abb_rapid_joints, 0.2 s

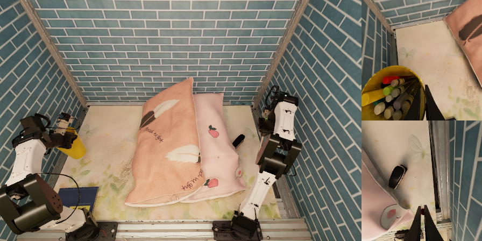R joints -25 125 124 -85 0 -13, 393 -485 152, 6 -2 -100, -20 -98 1, 9. L joints 31 85 69 -40 27 36, 357 431 190, 66 -13 -74, -22 -97 -3, 8. Camera -118 -61 883, 64 -1 -77, -1 -100 0
T_ROB_R: MoveAbsJ [-24.7,125.0,124.1,-85.4,-0.3,-13.2], vmax, fine, tool0;
T_ROB_R: g_MoveTo 8.8;
T_ROB_L: MoveAbsJ [30.9,84.8,69.0,-40.4,26.7,36.5], vmax, fine, tool0;
T_ROB_L: g_MoveTo 8.0;

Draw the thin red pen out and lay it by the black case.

T_ROB_R: MoveAbsJ [-24.2,126.9,125.2,-88.7,-0.1,-12.6], vmax, fine, tool0;
T_ROB_R: g_MoveTo 3.8;
T_ROB_L: MoveAbsJ [29.9,84.4,66.1,-35.4,23.3,34.0], vmax, fine, tool0;
T_ROB_L: g_MoveTo 0.0;
